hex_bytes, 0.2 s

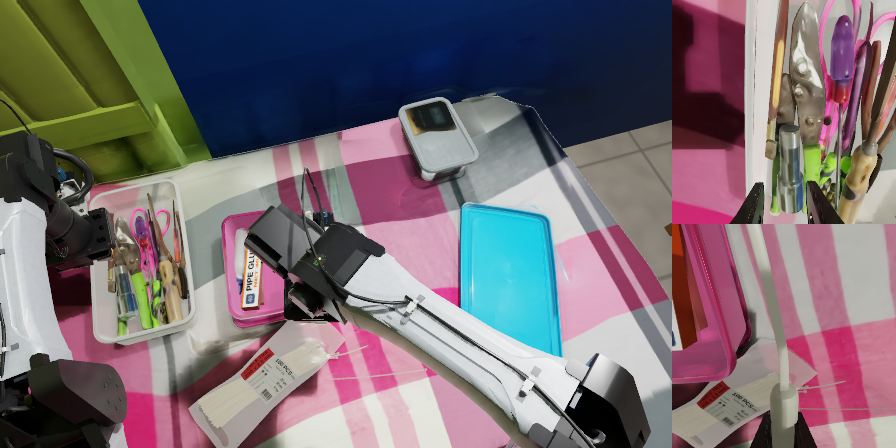R -21 633 153, -7 99 11, 100 7 3, 14. L -379 654 233, -6 100 2, 93 5 35, 28. Camera 757, 0 91 41, 100 0 0

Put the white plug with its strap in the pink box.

8C36DD8477D585F7B0FFF800800800800800800AF9
